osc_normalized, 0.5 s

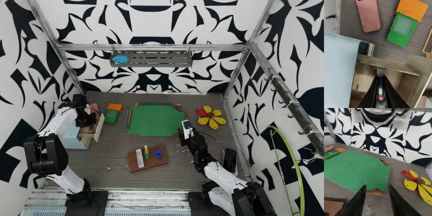R 325 -186 177, 92 29 -26, 32 -94 12, 47. L 371 354 137, 26 6 -96, 23 -97 0, 17. Camera -114 -63 914, 62 0 -78, 1 -100 1

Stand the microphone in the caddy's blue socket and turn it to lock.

[-0.196, 0.363, 0.207, -0.085, -0.167, 0.242, -0.02, -0.001, -0.004, 0.018, -0.013, -0.004, -0.012, 1.00]
